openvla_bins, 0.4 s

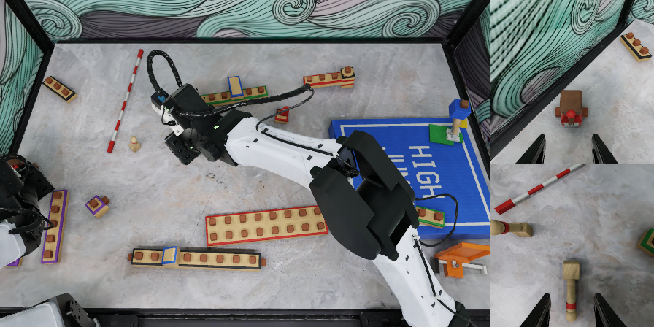R -145 -56 770, -48 -4 87, 67 -66 34, 43. L -468 26 704, -54 -32 78, 77 -57 29, 46. Camera 717, 0 -45 -89

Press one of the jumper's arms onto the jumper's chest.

128 128 128 128 128 128 115 128 128 128 128 128 128 126
